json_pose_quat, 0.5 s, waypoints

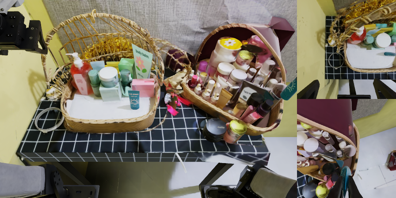R 238 -391 239, 56 -20 -80, -33 -94 0, 10. L 268 297 303, 45 0 -89, 1 -100 0, 92. Camera -85 1 555, 62 0 -78, 0 -100 0
{"right": {"position": [0.238, -0.391, 0.239], "rotation": [0.055, 0.936, -0.160, 0.309], "gripper": 0.010}, "left": {"position": [0.268, 0.297, 0.303], "rotation": [0.001, -0.973, -0.005, -0.230], "gripper": 0.092}}

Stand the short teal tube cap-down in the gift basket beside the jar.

{"right": {"position": [0.231, -0.189, 0.238], "rotation": [-0.049, 0.939, 0.136, 0.311], "gripper": 0.000}}
